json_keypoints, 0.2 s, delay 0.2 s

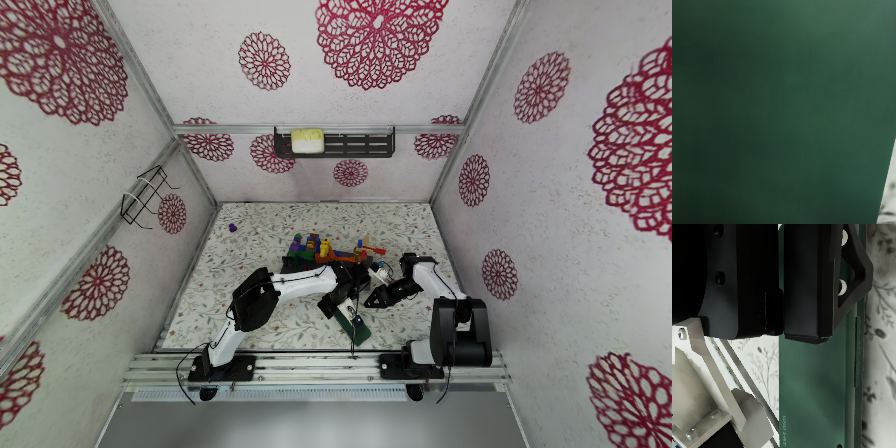R 171 -180 114, -15 76 -63, 40 -54 -75, 40. L 196 -72 27, 0 0 -100, -60 80 0, 86. Camera -118 -61 887, 64 -1 -77, -1 -100 0
{"right": {"points": [188.8, -271.5, 189.0, 159.2, -163.7, 136.1, 182.9, -195.9, 91.3]}, "left": {"points": [195.1, -72.1, 146.5, 164.1, -29.2, 26.5, 227.1, -114.3, 26.6]}}

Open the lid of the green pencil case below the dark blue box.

{"right": {"points": [188.9, -271.4, 189.2, 159.5, -163.6, 136.2, 183.1, -195.6, 91.6]}, "left": {"points": [197.4, -76.5, 150.0, 166.7, -33.7, 29.9, 230.1, -118.6, 30.2]}}
